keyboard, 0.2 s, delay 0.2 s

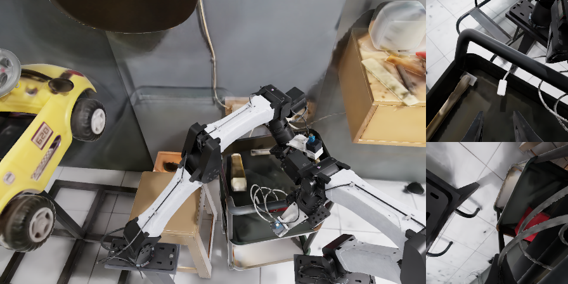R 199 816 349, -3 100 2, -54 -4 84, 3. L 213 761 489, 47 74 -49, -75 4 -66, 35. Camera 887, -5 79 61, 100 6 0

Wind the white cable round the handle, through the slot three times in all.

R> d1 x3 L> x1
